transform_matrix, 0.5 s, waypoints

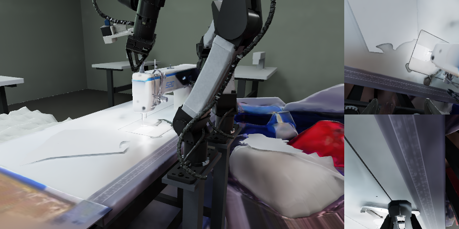R 160 -287 78, 14 23 -96, -95 31 -6, 21. L 214 84 267, 36 -15 -92, 34 -90 28, 52. Camera -224 713 332, 44 -86 -27, -89 -46 1
right matrix: -0.282 -0.949 0.142 0.160 -0.922 0.309 0.234 -0.287 -0.266 -0.065 -0.962 0.078; gripper: 0.021
left matrix: 0.867 0.341 0.363 0.214 0.417 -0.896 -0.152 0.084 0.274 0.283 -0.919 0.267; gripper: 0.052

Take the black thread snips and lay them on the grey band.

right matrix: -0.446 -0.825 0.346 0.140 -0.849 0.512 0.127 -0.157 -0.282 -0.238 -0.930 0.124; gripper: 0.008
left matrix: 0.597 0.768 0.232 0.174 0.790 -0.513 -0.336 -0.024 -0.139 0.384 -0.913 0.203; gripper: 0.050
